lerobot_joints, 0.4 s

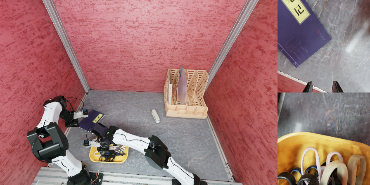R joints 70 140 125 -50 -14 -30, 161 250 67, -8 47 -88, 97 22 3, 19. L joints 30 99 84 -75 10 89, 285 435 129, 7 -15 -99, -86 -51 1, 29. Camera -86 -17 862, 69 5 -72, 7 -100 0
{"right_j1.pos": 69.6, "right_j2.pos": 140.1, "right_j3.pos": 125.4, "right_j4.pos": -49.9, "right_j5.pos": -14.1, "right_j6.pos": -30.4, "right_grip.pos": 21, "left_j1.pos": 29.6, "left_j2.pos": 99.0, "left_j3.pos": 84.1, "left_j4.pos": -75.5, "left_j5.pos": 9.8, "left_j6.pos": 89.3, "left_grip.pos": 31}

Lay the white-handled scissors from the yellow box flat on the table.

{"right_j1.pos": 69.6, "right_j2.pos": 140.3, "right_j3.pos": 125.5, "right_j4.pos": -50.4, "right_j5.pos": -14.3, "right_j6.pos": -30.6, "right_grip.pos": 18, "left_j1.pos": 29.6, "left_j2.pos": 99.0, "left_j3.pos": 84.1, "left_j4.pos": -75.5, "left_j5.pos": 9.8, "left_j6.pos": 89.3, "left_grip.pos": 32}
